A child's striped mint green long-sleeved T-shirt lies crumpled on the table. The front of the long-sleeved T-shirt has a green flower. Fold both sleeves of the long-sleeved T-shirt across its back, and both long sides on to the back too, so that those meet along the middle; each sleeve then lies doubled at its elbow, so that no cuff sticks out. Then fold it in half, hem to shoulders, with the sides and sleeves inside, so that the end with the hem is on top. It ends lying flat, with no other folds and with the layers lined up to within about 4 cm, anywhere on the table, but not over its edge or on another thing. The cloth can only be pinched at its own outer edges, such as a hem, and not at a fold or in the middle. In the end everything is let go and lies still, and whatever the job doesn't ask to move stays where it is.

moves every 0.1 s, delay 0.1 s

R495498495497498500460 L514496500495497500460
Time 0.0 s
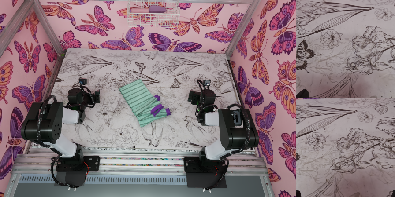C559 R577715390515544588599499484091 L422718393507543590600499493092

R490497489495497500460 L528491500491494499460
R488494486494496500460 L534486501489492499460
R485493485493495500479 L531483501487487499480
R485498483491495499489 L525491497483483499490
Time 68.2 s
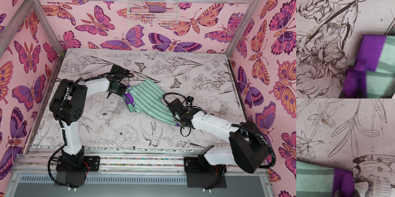C559 R551725353520585549594498465011 L462729400511589544586514451011

R504505504512506496490
R505504506511505496490
R504504507510505496490
R505507505510504496490
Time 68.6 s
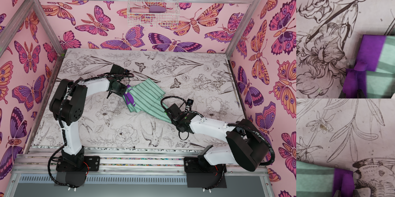C559 R551726353524579556592499461011 L462729400511589544586514451011

R504508504510504495490
R504505503508503496490
R503501503506503497490
R503498503505503498490
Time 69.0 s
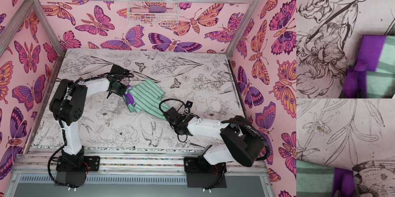C559 R552729354527575561592499460011 L462729400511589544586514451011

R503499501504502498490
R504500500503502498490
R504501499502501498490
R504501499
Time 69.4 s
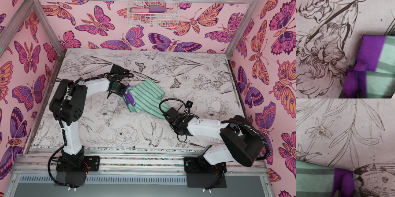C559 R552728355528573563591500459011 L462729400511589544586514451011

R502501499
hold
hold
hold
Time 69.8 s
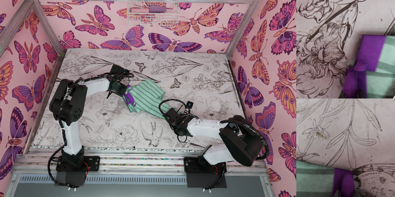C559 R553729355529572563591499458011 L462729400511589544586514451011

hold
R500501500500500500521
R500500500500500500521
R500500500500500500517
hold
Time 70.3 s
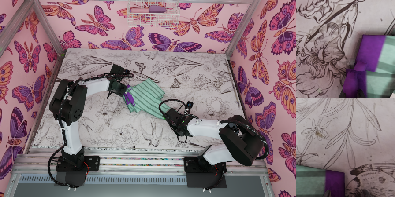C559 R553729355530572563591499458030 L462729400511589544586514451011

hold
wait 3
R500489500
R500478500
R498472496496500502500
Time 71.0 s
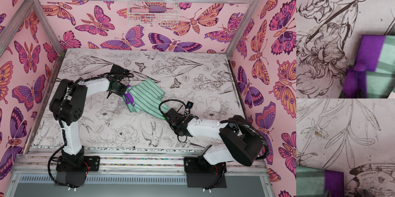C559 R553728354530572563591499458030 L462729400511589544586514451011

R494470493492500504500
R492480486485500506500
R493491479481499506500
R495498477480499506500
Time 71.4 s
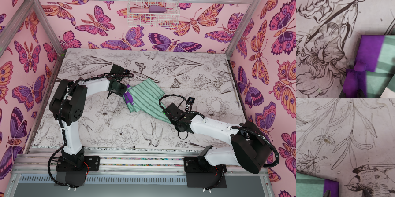C559 R551719353527577558591500458030 L462729400511589544586514451011

R497500481485499505500
R495499484487500506500
R494497486488500506500
R493495488489500507500
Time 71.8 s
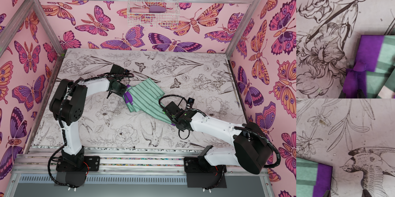C559 R550720348524584548591497459030 L462729400511589544586514451011

R493494488489500507500
R493495488489500507500
R494495489490500506500
R495495493493501505500
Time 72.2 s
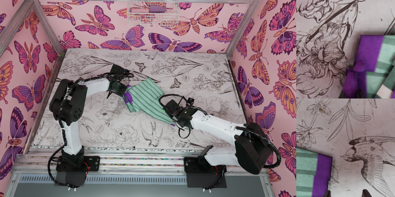C559 R549719346521588542591498459030 L462729400511589544586514451011

R496495495495501504500
R496496497496501504500
R496496498497500504500
R496496499498500504500
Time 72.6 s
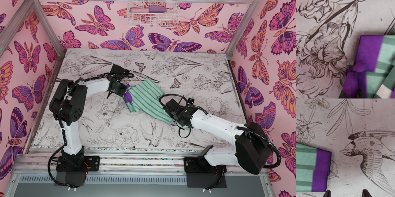C559 R548719345520590538591498458030 L462729400511589544586514451011

R497496499498500503500
R497497499
R499498500
hold
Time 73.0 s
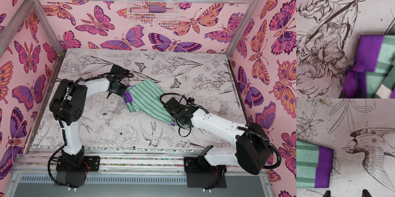C559 R547718345518591536591499458030 L462729400511589544586514451011

hold
hold
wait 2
R490508503501507499500
R482515505501513500500
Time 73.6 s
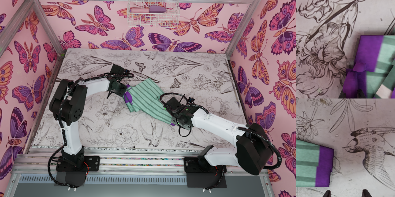C559 R547718345517592536590500457030 L462729400511589544586514451011

R483516505501514499500
R485516507503515500500
R487513508504515501500
R488513509504513500500
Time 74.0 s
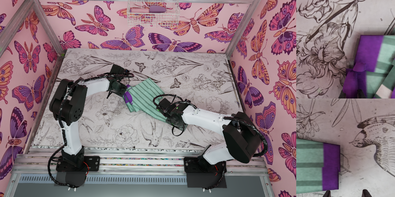C559 R543723345522592531585497448030 L462729400511589544586514451011

R492513507504509500500
R497512506504506500500
R500511505504503499500
R503513503503502498500
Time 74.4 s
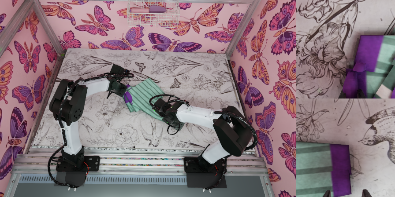C559 R539727348522592531581501441030 L462729400511589544586514451011

R505515501502502497500
R507513500501501496500
R507513500501501496500
R507513500501501496500
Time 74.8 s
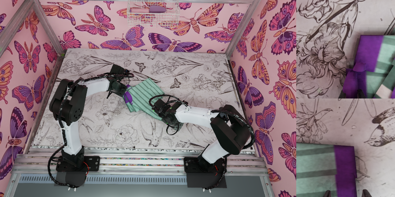C559 R539729348522592532580502441030 L462729400511589544586514451011

R507513498501501496500
R507511498500501496500
R507508498500501496500
R508507498500501496500
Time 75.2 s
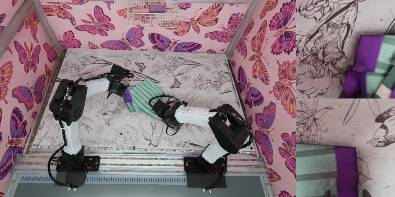C559 R539730348522592532580502441030 L462729400511589544586514451011

R507507498500501496500
R507506498500501496500
R507506498500501496500
R505503498
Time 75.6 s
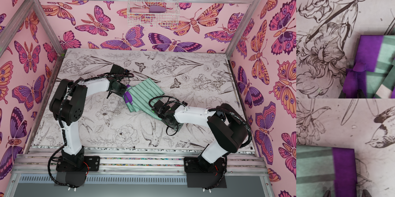C559 R539731348523592532580500440030 L462729400511589544586514451011

R503501499
R503501498
R503501498
R502501498
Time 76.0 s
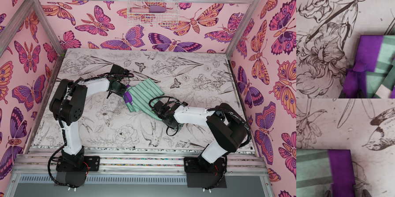C559 R540731348525591533580500440030 L462729400511589544586514451011

R501501498
R501501498
R501501498
R501501499
R501501499
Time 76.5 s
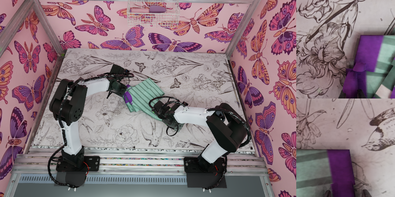C559 R540731348525591533580500439030 L462729400511589544586514451011

R501501499
R501501498
R501501498
R501501498
R501501498
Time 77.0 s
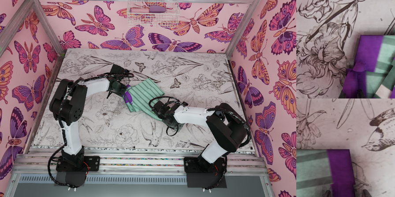C559 R540732348525591533580500439030 L462729400511589544586514451011

R501501498
R501503498
R501506498
R501506498
R501506498
R501506497
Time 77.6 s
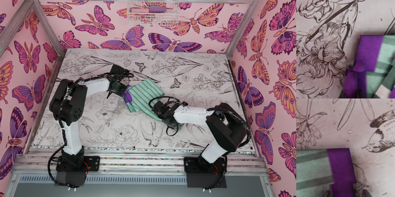C559 R540732349526591534579500439030 L462729400511589544586514451011

R500506496
R500506496
R500506496
R500505496
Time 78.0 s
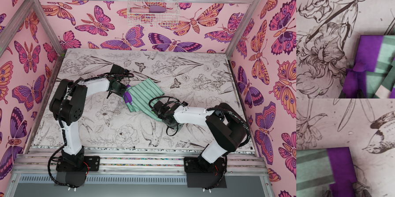C559 R540732349526590534579500439030 L462729400511589544586514451011

R500505495
R500505495
R500505495
R500505495
R500505495
R500505495
R500502495498499501469
R500499495498499501469
